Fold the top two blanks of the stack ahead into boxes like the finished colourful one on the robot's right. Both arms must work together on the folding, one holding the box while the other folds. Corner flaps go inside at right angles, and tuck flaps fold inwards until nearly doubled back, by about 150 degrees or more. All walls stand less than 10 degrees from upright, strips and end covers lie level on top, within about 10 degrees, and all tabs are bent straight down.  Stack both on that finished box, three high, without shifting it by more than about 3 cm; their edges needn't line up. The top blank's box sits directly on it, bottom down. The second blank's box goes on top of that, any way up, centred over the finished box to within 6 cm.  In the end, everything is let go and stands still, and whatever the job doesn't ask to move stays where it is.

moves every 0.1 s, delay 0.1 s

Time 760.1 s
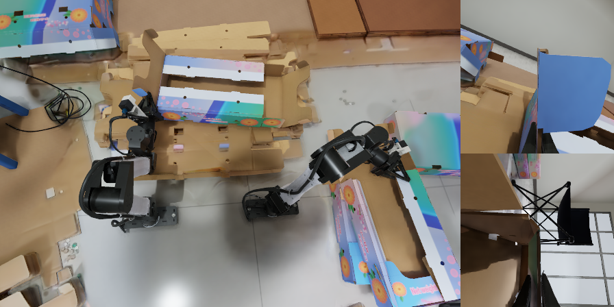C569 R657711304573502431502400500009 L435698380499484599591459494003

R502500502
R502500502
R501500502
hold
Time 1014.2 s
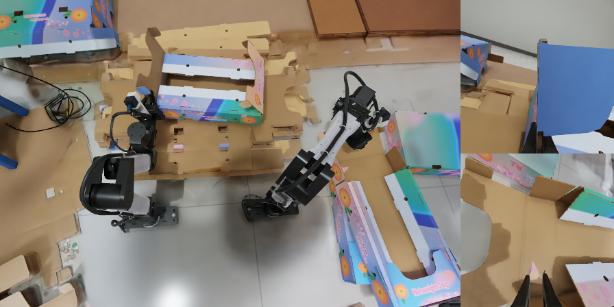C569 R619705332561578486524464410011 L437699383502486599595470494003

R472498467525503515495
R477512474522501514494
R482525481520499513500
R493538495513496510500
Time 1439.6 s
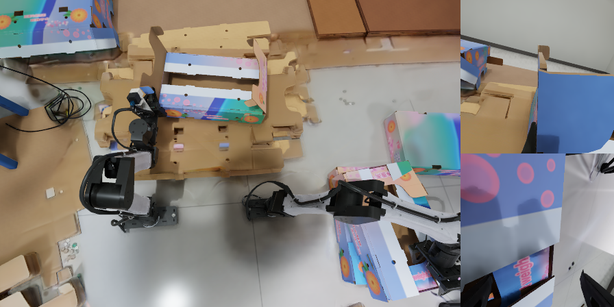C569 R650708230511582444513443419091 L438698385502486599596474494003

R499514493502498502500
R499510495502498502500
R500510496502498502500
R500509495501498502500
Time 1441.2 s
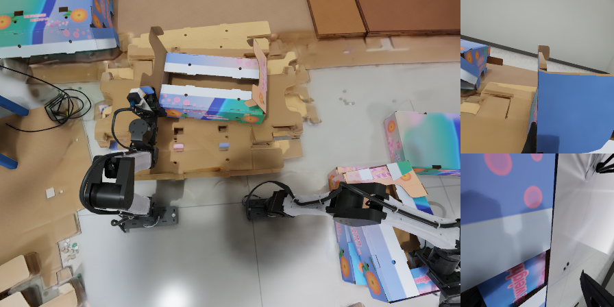C569 R651709226511580441514440421091 L438698385502486599596474494003

R501490495495500499500
R501491496496499499500
R501492497497499499500
R502492497497499499500
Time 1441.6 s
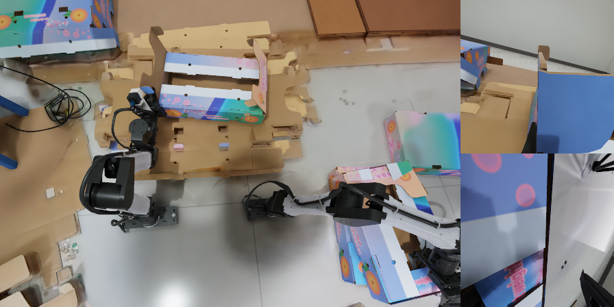C569 R650709225510579439514438423091 L438698385502486599596474494003

R501492500497499499500
R501493503
R499495505
R498496506
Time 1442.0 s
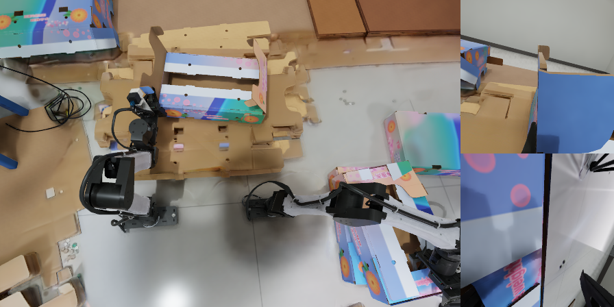C569 R650708224510578438514437424091 L438698385502486599596474494003

R498496507
R498497507
R497497506
R497497505
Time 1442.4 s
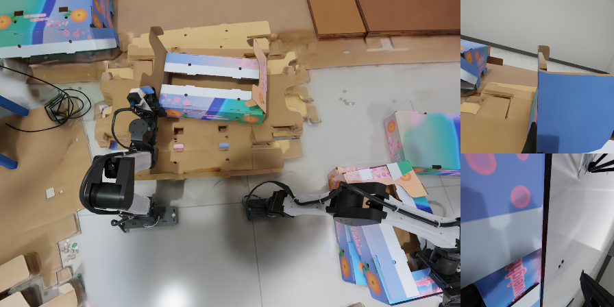C569 R651708224510577437514436425091 L438698385502486599596474494003

R497497505
R497497505
R498497505
R499497504
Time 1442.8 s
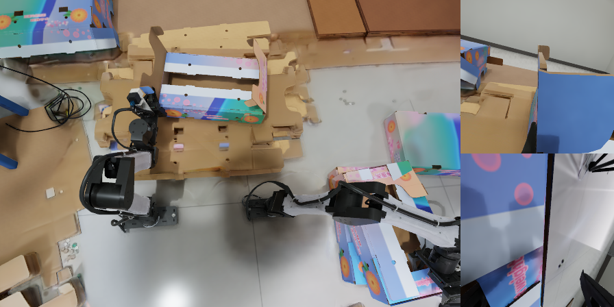C569 R650707225510577437515436425091 L438698385502486599596474494003

R500499502
hold
hold
hold
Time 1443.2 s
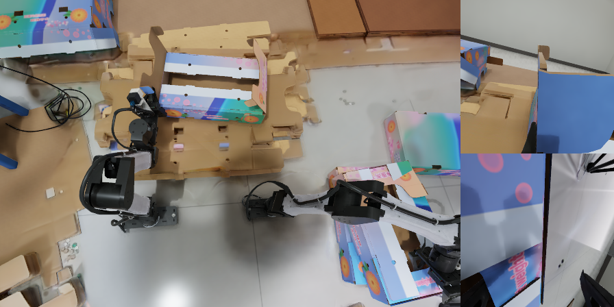C569 R650707226511577437514436425091 L438698385502486599596474494003

R499500504
R499499507
R498495510
R497491510
R496488509
R497486508
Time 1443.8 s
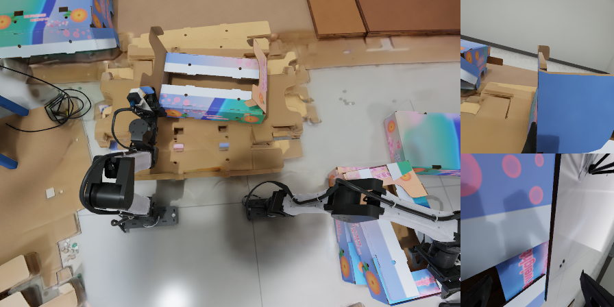C569 R650706229511577437515437424091 L438698385502486599596474494003

R498471521499500498500
R499455535499498496500
R505453541498496493490
R509459539498495491490
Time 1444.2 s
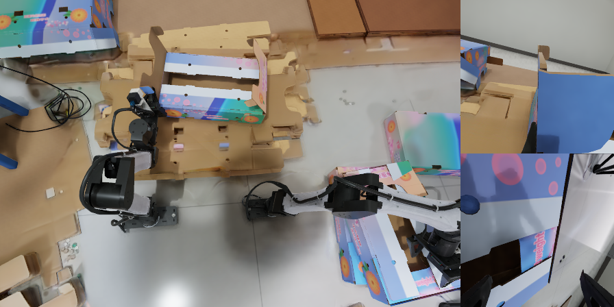C569 R648700238510578439519438424089 L438698385502486599596474494003

R508469536499494492495
R505481523499496495500
R505482524499495496492
R505480528499494496492
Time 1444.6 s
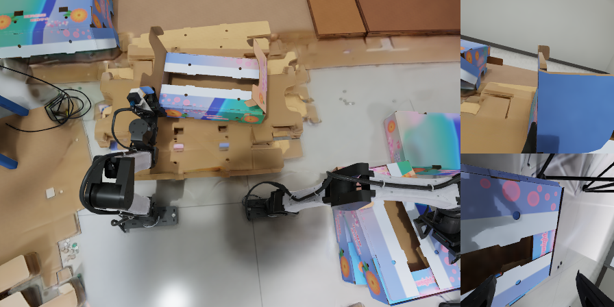C569 R651692250520577440520436426080 L438698385502486599596474494003

R507477536500493495500
R505479527500495495500
R504481526500495494494
R502484530500494495494
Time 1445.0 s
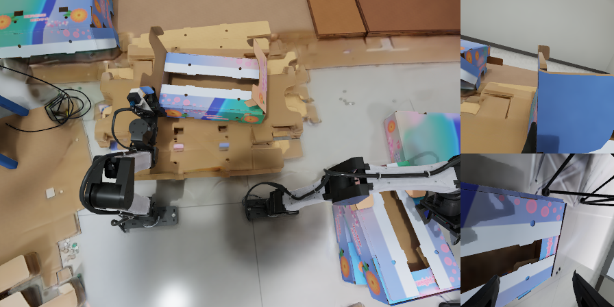C569 R653688261528577442525436427073 L438698385502486599596474494003

R502483538500492495500
R501486528500494496500
R499488527500494496500
R498489530501493496500
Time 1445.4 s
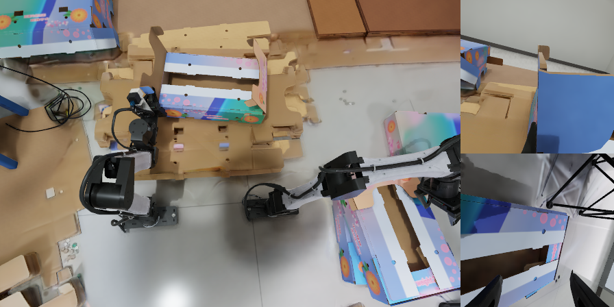C569 R654685273536576445529435429069 L438698385502486599596474494003

R497490538501491495500
R497494529501494497500
R498497528501494498500
R499498532501493498500
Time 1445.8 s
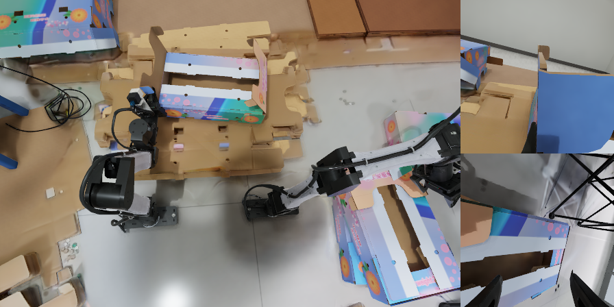C569 R653681284545574450532435431069 L438698385502486599596474494003

R498498540501491497500
R499497529501494497500
R498496528501494497494
R498496531501494497494
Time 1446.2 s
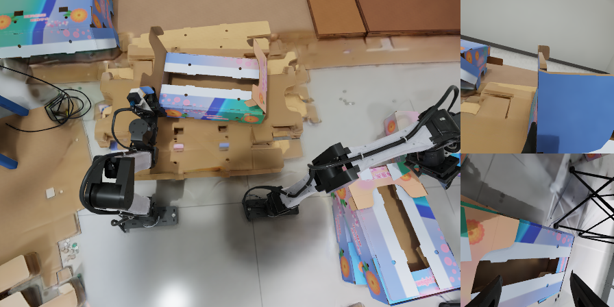C569 R653681296551574456537435433068 L438698385502486599596474494003

R497495539501491496500
R498496529501494497500
R494496526501494497500
R490495529501494497500
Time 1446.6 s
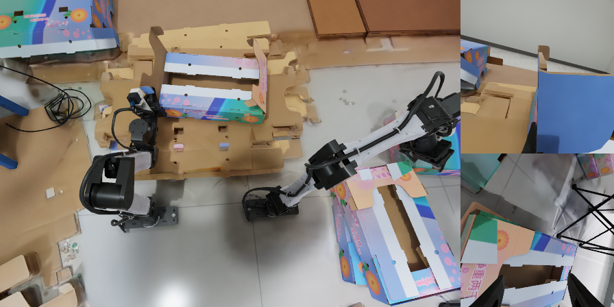C569 R652680308558573463541435436064 L438698385502486599596474494003

R487494536502491496500
R490495526502494497500
R489496525501494498500
R488497529502494498500
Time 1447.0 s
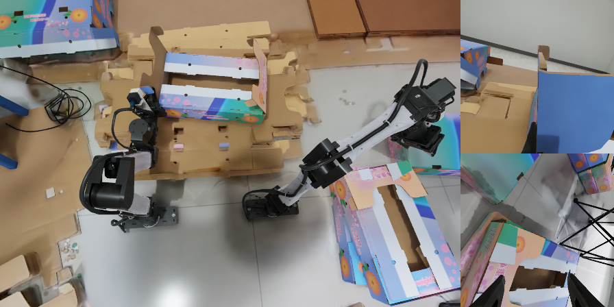C569 R648678319564571471544435438064 L438698385502486599596474494003

R485497537502491498500
R489497526502494498500
R489496525502494497494
R488496528502493497494
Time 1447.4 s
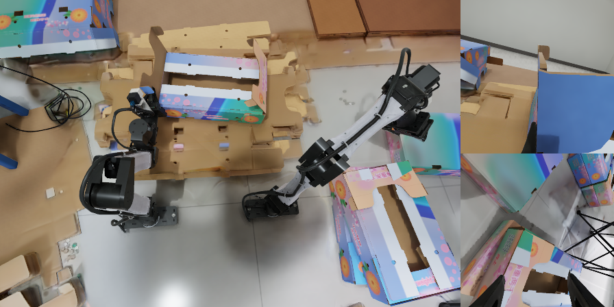C569 R643677330568571479549436441062 L438698385502486599596474494003

R485495536502491497500
R489497526501494498500
R489496526501495498500
R488494529502494497500
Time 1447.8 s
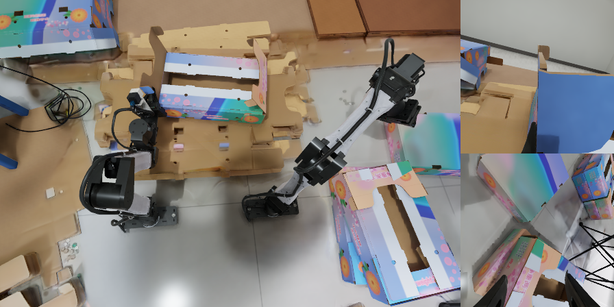C569 R638676341571569487553436445058 L438698385502486599596474494003

R485493536503492496500
R490493527503494497500
R488492525503494497500
R483491526504494497500
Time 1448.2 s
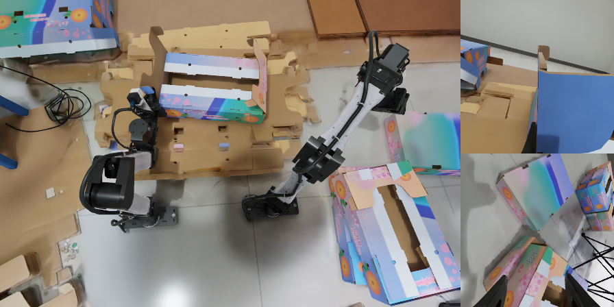C569 R632675351573568496557436448058 L438698385502486599596474494003

R477488533505491497500
R483489523504494497500
R483487521505494497495
R480485524505494497495
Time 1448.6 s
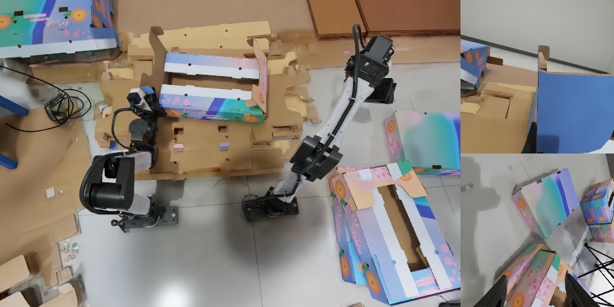C569 R625675360573568504561437453057 L438698385502486599596474494003

R474484529506492497500
R481486522505494497500
R482489521504495497500
R480487523505494497500
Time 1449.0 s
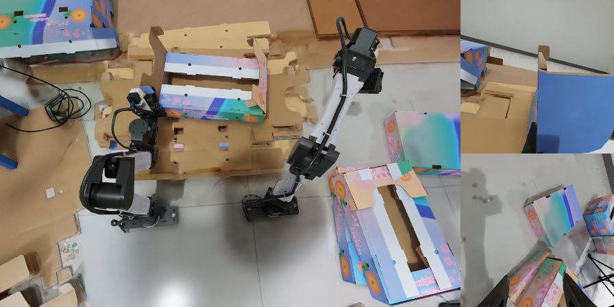C569 R616672369574566514565438456054 L438698385502486599596474494003

R474486530506492497500
R482488523505494498500
R481490522504494498500
R478493524504494498500
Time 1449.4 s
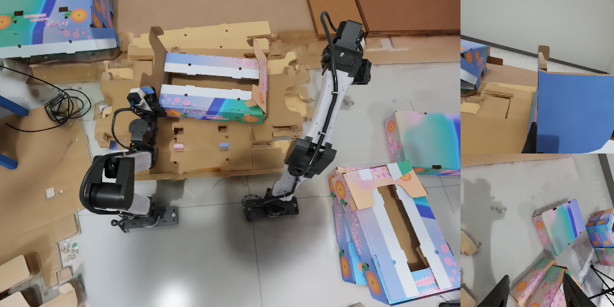C569 R608669376573564524568439459054 L438698385502486599596474494003

R471493530504492498500
R480495523504494498500
R479497521504495499494
R474501519502494499494
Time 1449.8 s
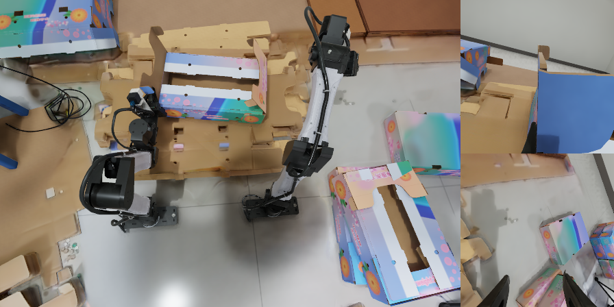C569 R598667383571562534570440462052 L438698385502486599596474494003

R465502522502492500500
R475503516501494500500
R476504515502495500500
R473504516502494499500
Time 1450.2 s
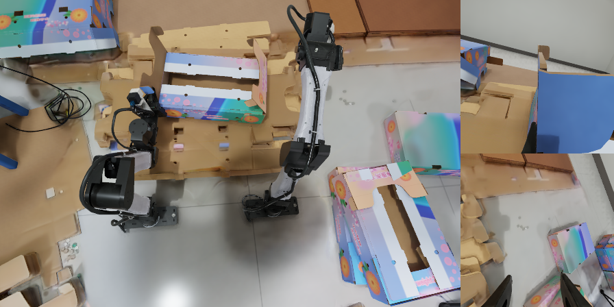C569 R588666389567560543574441467048 L438698385502486599596474494003

R465503518503492499500
R475501513502494499500
R475500511502495500500
R472499512503494500500
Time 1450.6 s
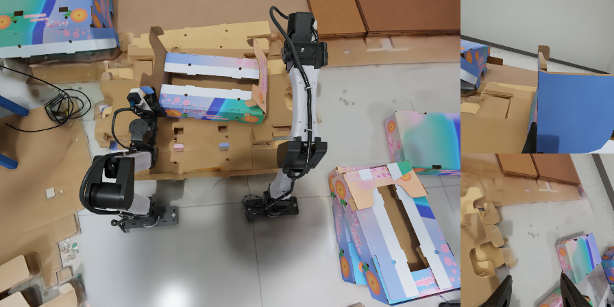C569 R577667395563559551577442472048 L438698385502486599596474494003

R464499517504492500500
R474501513502494499500
R474506509501495500494
R470509509501494500494
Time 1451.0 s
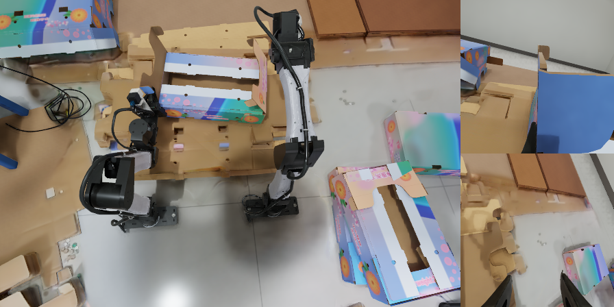C569 R566666399557557559579444477047 L438698385502486599596474494003

R462510509502492500500
R472506506502495500500
R474505503502495500500
R471505504504495500500
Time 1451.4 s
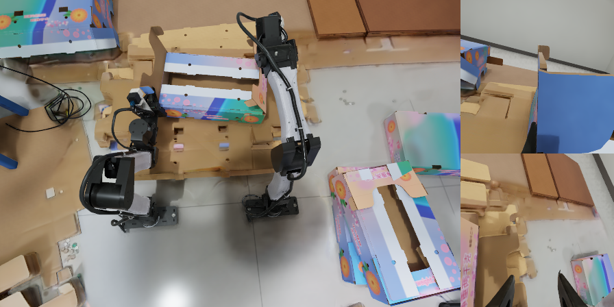C569 R554669402551556565582445483043 L438698385502486599596474494003

R463508504503493501500
R473507503501495500500
R474507504502495500500
R470508505503494500500
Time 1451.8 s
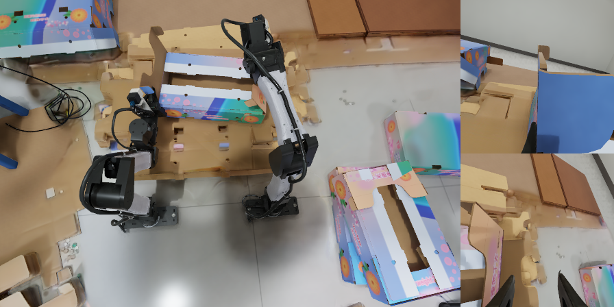C569 R543671403545554571584446488043 L438698385502486599596474494003

R465510504502493500500
R472508503501495500500
R484511506501497500500
R493516509
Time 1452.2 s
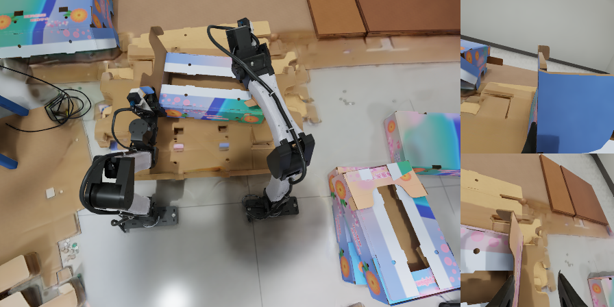C569 R532673404538552576585448493043 L438698385502486599596474494003

R496520508499499499500
R496517508
R496515507
R496513507499498499500
